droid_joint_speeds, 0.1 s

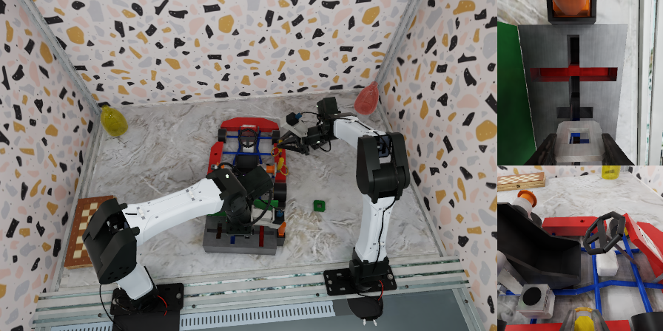R joints 3 120 85 -34 -64 -65, 429 -125 112, 11 91 -41, 99 -13 -2, 14. L joints -60 96 75 -63 6 37, 146 13 112, -3 -15 -99, -99 14 1, 36. Camera -157 17 910, 54 -3 -84, -8 -100 -2

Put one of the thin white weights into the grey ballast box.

[0.00, 0.00, 0.00, 0.00, 0.00, 0.00, 1.00, -0.01, -0.01, 0.00, 0.00, 0.00, -0.01, 0.73]
